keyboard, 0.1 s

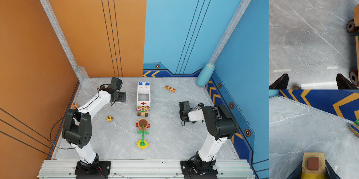R 454 854 481, 73 54 41, 51 -4 -86, 31. L -127 735 548, 4 86 51, 100 -1 -7, 85. Camera 871, -1 76 65, 100 1 0

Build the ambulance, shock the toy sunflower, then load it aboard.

R> z17 L> x1
